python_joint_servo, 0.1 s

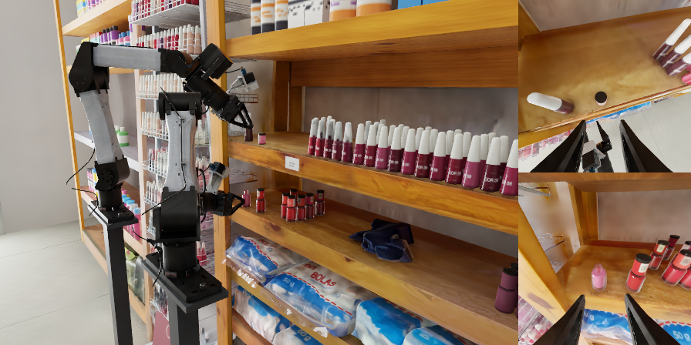R joints 60 132 37 80 51 10, 317 60 37, 98 14 -16, 14 -99 2, 55. L joints -44 80 75 -41 -21 -20, 321 5 271, 73 -20 -66, -27 -96 -1, 47. Camera -273 -844 379, 59 78 -23, 80 -60 0
right.servo_j([1.047, 2.304, 0.648, 1.397, 0.893, 0.176])
right.gripper.move(0.055)
left.servo_j([-0.765, 1.390, 1.314, -0.708, -0.369, -0.343])
left.gripper.move(0.047)

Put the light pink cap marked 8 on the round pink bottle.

right.servo_j([1.073, 2.359, 0.687, 1.495, 0.970, 0.133])
right.gripper.move(0.056)
left.servo_j([-0.765, 1.390, 1.315, -0.711, -0.369, -0.346])
